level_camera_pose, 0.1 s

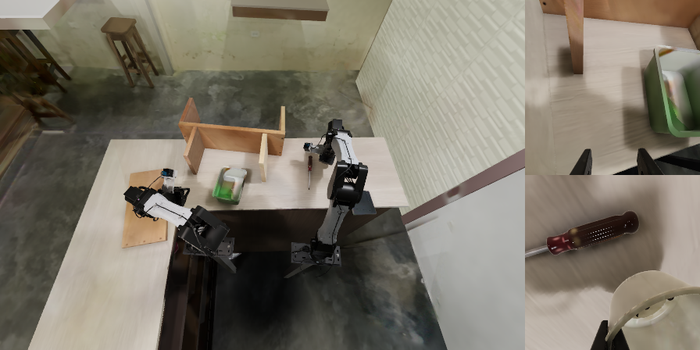R 322 899 581, 7 98 19, 37 -21 90, 5. L -312 838 384, 28 66 70, 96 -20 -19, 37. Camera 1317, 2 88 48, 100 -2 0
R580725395507598519537479590005 L422710346528566570596480481037

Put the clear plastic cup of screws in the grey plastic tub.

R569721385507598517534482592004 L422710346528566570596480481038
